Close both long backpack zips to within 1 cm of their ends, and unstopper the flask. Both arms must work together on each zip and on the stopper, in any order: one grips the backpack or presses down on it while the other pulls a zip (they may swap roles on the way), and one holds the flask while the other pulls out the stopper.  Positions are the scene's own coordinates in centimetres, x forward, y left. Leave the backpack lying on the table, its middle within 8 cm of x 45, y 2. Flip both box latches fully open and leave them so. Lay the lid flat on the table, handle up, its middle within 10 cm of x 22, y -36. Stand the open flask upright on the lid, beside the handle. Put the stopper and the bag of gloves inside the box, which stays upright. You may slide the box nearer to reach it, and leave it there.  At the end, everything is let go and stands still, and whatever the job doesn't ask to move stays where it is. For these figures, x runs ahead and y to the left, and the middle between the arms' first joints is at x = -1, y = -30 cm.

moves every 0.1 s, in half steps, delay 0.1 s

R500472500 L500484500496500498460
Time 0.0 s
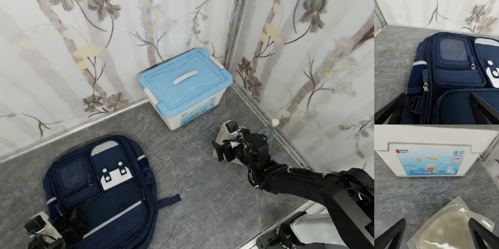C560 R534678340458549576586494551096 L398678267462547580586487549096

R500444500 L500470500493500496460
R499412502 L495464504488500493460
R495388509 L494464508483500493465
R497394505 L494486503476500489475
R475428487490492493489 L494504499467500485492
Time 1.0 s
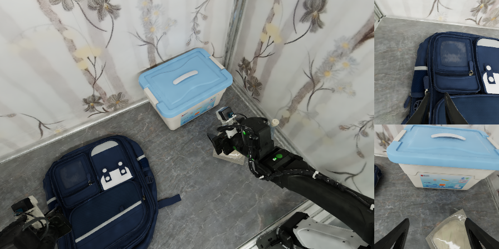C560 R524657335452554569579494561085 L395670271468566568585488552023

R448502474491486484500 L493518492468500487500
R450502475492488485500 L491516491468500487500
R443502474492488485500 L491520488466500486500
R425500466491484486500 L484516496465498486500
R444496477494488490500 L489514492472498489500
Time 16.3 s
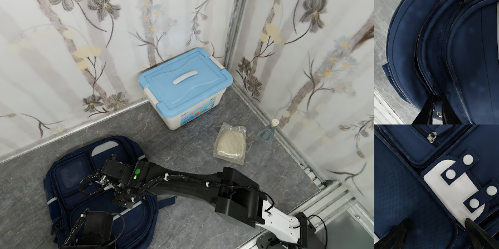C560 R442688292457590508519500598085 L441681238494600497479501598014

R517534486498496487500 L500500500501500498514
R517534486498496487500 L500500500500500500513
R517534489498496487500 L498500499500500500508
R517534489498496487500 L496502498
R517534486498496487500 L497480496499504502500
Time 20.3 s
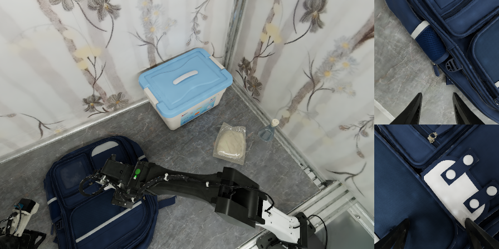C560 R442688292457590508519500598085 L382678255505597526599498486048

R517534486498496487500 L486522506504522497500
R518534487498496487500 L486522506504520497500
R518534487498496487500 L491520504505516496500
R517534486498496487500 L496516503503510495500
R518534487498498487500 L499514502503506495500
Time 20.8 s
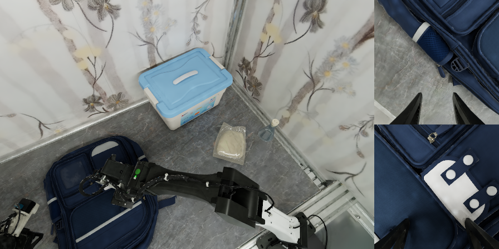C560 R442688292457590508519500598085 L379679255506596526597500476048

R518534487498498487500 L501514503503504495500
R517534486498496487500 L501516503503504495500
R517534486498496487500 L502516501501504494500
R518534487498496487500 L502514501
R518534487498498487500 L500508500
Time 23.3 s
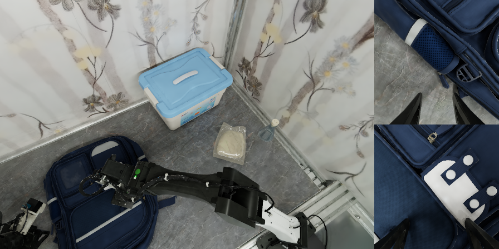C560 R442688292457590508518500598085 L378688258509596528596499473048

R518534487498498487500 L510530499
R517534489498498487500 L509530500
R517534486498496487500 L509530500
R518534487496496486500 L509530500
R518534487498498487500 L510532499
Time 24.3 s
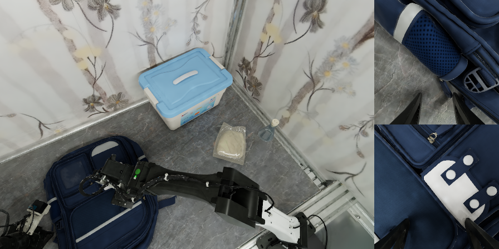C560 R442688292457590508518500598085 L378694258509596528596499473048

R518534487498498487500 L510530499
R516532488497498489500 L510530499
R516534488497498489500 L500500500500500500500
R518534487498498487500 L500500500
R518534487498498487500
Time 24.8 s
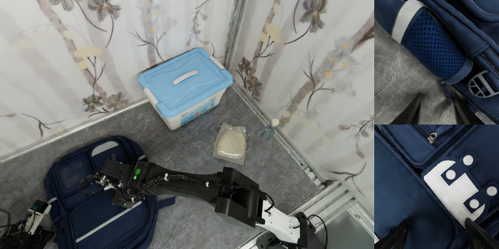C560 R442688292457590508518500598085 L378695258509595528596499473048

R518534487498498487500 L504502502
R518534487498498487500 L504502502
R518534487498498487500 L504502502
R518534487496496486500 L504502502500500500495
R517534486496496486500 L504502502500500500495
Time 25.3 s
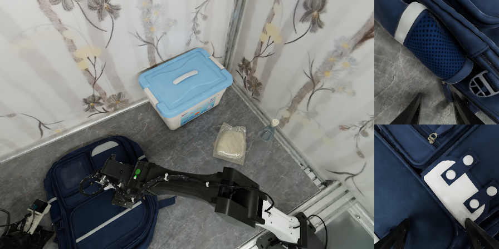C560 R442688292457590508518500598085 L378695258508595529596499473047

R518534487498498487500 L503502499500500500492
R516532488497498489500 L503502499500500500492
R516534488497498489500 L504504497500500500492
R518534487498498487500 L504502497500500500492
R518534487498498487500 L504504497500500500492
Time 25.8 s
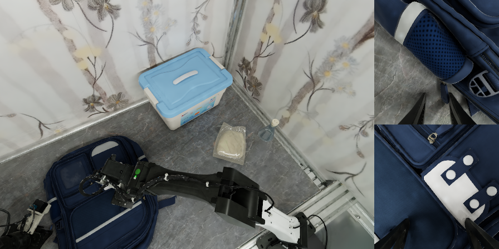C560 R442688292456590508518500598085 L378695258509595529596499473033

R518534487498498487500 L501502498500500500492
R518534487498498487500 L500500500500500500492
R518534487498496487500 L500500500500500500492
R518534487496496486500 L500500500500500500492
R518534487496496486500 L501500498500500500492
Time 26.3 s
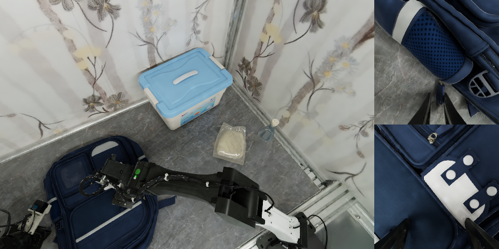C560 R442688292456590508518500598085 L378695258509595529596499473018

R518534487498498487500 L501500498500500500493
R516534488497498489500 L501500498500500500494
R516534488497498489500 L503500499498500499495
R518534487498498487500 L501500498498500499495
R520534488498498487500 L501500498500500500506
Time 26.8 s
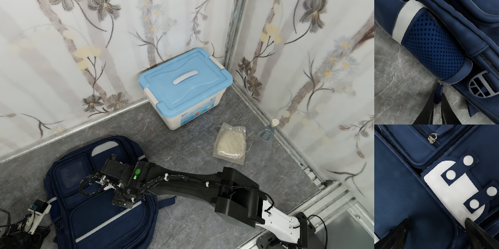C560 R441688292456590508518500598085 L378695258509595529596499473012

R520534488496498486500
R520534488496498486500 L501500498500500500506
R520534488496498486500
R520534488496498486500
R520534488496498486500
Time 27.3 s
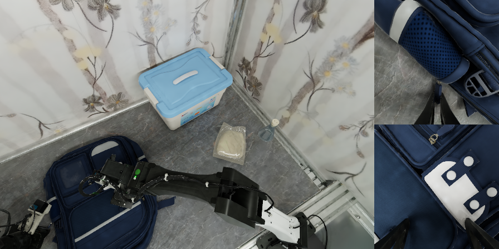C560 R441688292456589508518500598085 L378695258509595529596499473010

R520534488496498486500
R520534488496498486500
R520534488496498486500
R520532488496498486500
R520534488496498486500 L504492493
R520534488496498486500 L508486486
R520534488496498486500 L516480475498500499500
R520534488496498486500 L523476465496498500506
R520532488496498486500 L531476451
R520534488496498486500 L537476440496498500506
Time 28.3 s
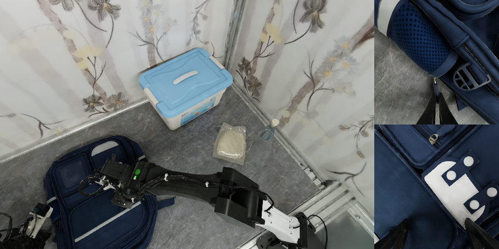C560 R441688292456589508518500598085 L381695255509596528596499473007

R520534488496498486500 L542474439
R522534489496498486500 L541470440497500501500
R520534488496498486500 L543466441496500503500
R520534488496498486500 L543464441495500502500
R520534488496498486500 L544462440493496501500
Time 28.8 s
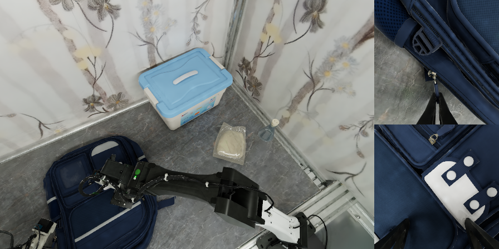C560 R441688292456589508518500598085 L390691243508596527597499476006

R520534488496498486500 L547464439493494501500
R522534489496498486500 L550466436491492500500
R520534488496498486500 L553468435492488498500
R520534488496498486500 L556472437491486495500
R520534488496498486500 L563474438491484495500
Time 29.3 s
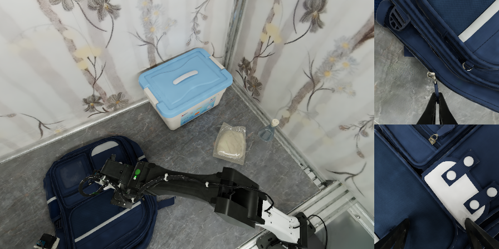C560 R441688292456589508518500598085 L398685232503597525598502479006

R522534489496498486500 L570480442492482494500
R522534489496498486500 L572484446495482493500
R520534488496498486500 L573488448495480493500
R520534488496498486500 L574490451494480494500
R520534488496498486500 L579492454492480494500
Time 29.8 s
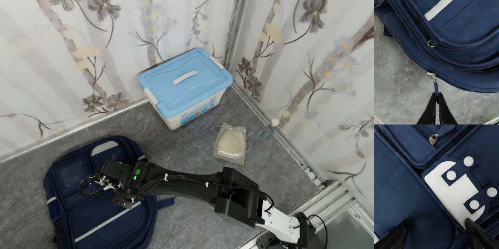C560 R441688292456589508518500598085 L410681222500597525599503489006

R522534489496498486500 L582492458493482492500
R522534489496498486500 L587492469494482490500
R522534489496498486500 L589492482497482489500
R520534488496498486500 L589492500499482490500
R522534489496498486500 L582494512500480491500
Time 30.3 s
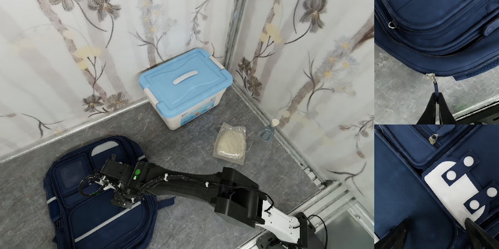C560 R441688292456589508518500598085 L426680215498598521600503496006

R520532488496498486500 L573496525501480494500
R522534489496498486500 L565496531502476496500
R522534489496498486500 L558498536503476499500
R520534488496498486500 L552500535503476499500
R522534489496498486500 L536500526501476498500
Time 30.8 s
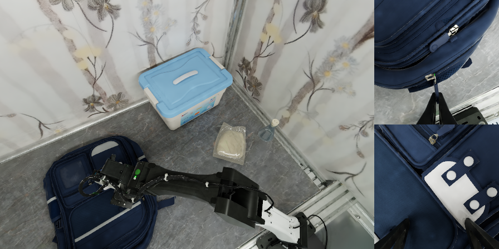C560 R441688292456589508518500598085 L442680220500598521600500496006

R522534489496498486500 L528498524503480499500
R522534489496498486500 L525496525503484499500
R522534489496498486500 L525496525502488501500
R520532488496498486500 L522494523503490499500
R522534489496498486500 L518492521504490500500
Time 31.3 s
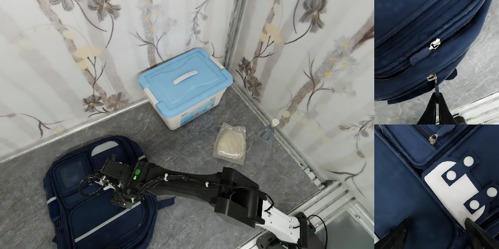C560 R441688292456589508518500598085 L449682224500598521600500502005

R522534489496498486500 L509490516504492502506
R520534488496498486500 L508492515502494501500
R520534488496498486500 L509492516
R520534488496498486500 L511492517
R522532489496498486500 L514494517
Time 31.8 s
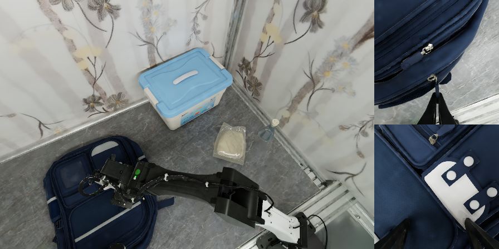C560 R441688292456589508518500598085 L451683225500598520600500504005

R522532489496498486500 L510492515
R520532488496498486500 L504490514504496502500
R522532489496498486500 L501488512504496502500
R522532489496498486500 L499488511
R520532488496498486500 L500488509
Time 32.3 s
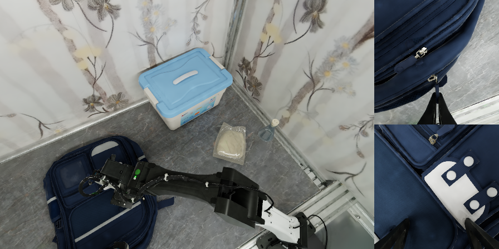C560 R441688292456589508518500598085 L453683226500598520600499504005

R520532488496498486500 L500488509
R522532489496498486500 L500490509
R520532488496498486500 L500490509
R520532488496498486500 L501492507
R522532489496498486500 L501494507
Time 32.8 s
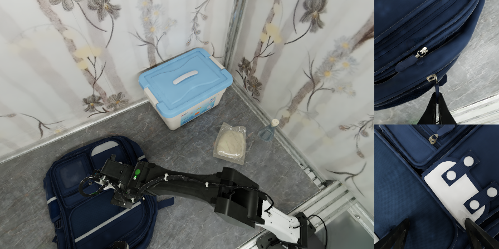C560 R441688292456589508518500598085 L453682226499598520600500505005

R522532489496498486500 L501496507
R522532489496498486500 L501496507
R522532489496498486500 L501496507
R522532489496498486500 L501496507
R522532489496498486500 L501498507
R520532488496498486500 L501498507
R520532488496498486500 L501498507
R522532489496498486500 L501498507
R522532489496498486500 L501498507
R522532489496498486500 L501498507
R522534489496498486500 L501498507
R522532489496498486500 L501498507
R522532489496498486500 L501498507
R522532489496498486500 L501498507
R522532489496498486500 L502498505
R522532489496498486500 L502498505
R522532489496498486500 L502498505503500499531
R522532489496498486500 L500498504503500499531
R522502489496498486500 L499500497500500500518
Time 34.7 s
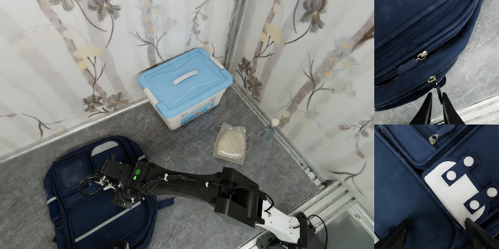C560 R441688292456589508518500598085 L454681228500597523600499505026

R522472489496498486500 L494506481492500502500
R522472489496498486500 L494508477489500503500
R540442481497496494460 L493476478489500503500
R557414474496494503460 L494444481492500502500
R576402473496494507463 L482436504495498502500
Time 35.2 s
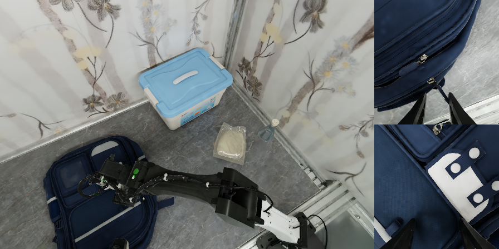C560 R444687289461592505517502599057 L454679229500597523600499505035

R580392477497494514484 L467450519497496501500
R568394480498496521492 L453474525492496502500
R552398471497496526500 L450492534492498502540
R540402464500494530500 L449500548496502500540
R533406459500494530500 L448504558498504499531
